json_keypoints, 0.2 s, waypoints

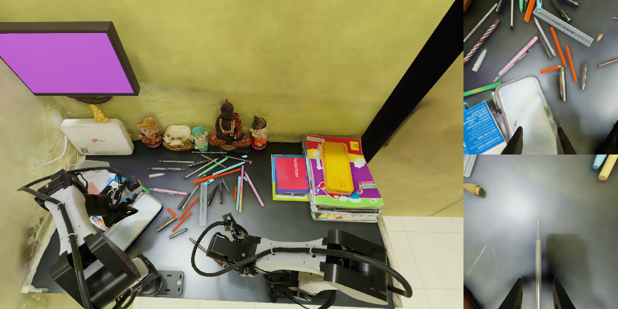R 113 -28 17, 39 15 -91, 38 -92 1, 27. L 195 290 149, 29 -44 -85, -82 -58 1, 31. Camera -90 -41 906, 53 3 -84, 2 -100 -2
{"right": {"points": [66.4, -46.8, 126.5, 104.0, -6.6, 17.3, 122.0, -50.3, 17.6]}, "left": {"points": [159.6, 342.0, 251.2, 174.4, 275.0, 149.5, 215.7, 304.1, 148.9]}}

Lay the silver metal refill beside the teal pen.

{"right": {"points": [68.3, -46.1, 124.2, 104.5, -5.9, 14.4, 123.1, -49.9, 14.9]}, "left": {"points": [159.6, 341.4, 251.4, 174.1, 274.3, 149.6, 216.3, 303.8, 149.2]}}
